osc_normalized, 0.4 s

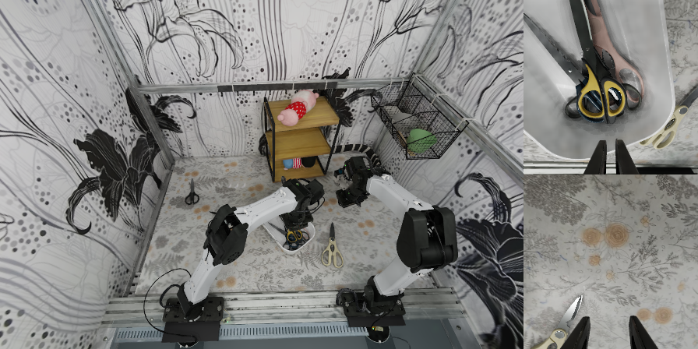R 349 -282 117, 25 -1 -97, 26 -96 8, 37. L 243 -72 111, 0 -12 -99, 25 -96 12, 7. Camera -128 55 874, 65 0 -76, -2 -100 -3

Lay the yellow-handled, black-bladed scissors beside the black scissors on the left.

[0.000, 0.000, 0.000, 0.000, 0.000, 0.000, 0.20, 0.010, -0.029, -0.180, -0.088, 0.050, 0.063, 0.47]
